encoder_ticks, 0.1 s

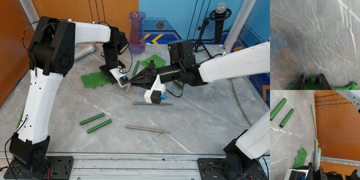R joints 31 90 43 17 -57 -111, 243 11 155, -3 96 -27, 7 28 96, 9. L joints -27 133 108 -67 1 118, 396 106 14, -2 0 -100, -58 81 1, 23. Camera -157 -1 541, 68 1 -73, 1 -100 0
2406,3071,2534,2243,1404,787,9,1744,3563,3278,1289,2056,3391,23

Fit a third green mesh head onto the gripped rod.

2406,3071,2534,2243,1404,787,0,1744,3563,3278,1289,2056,3391,18
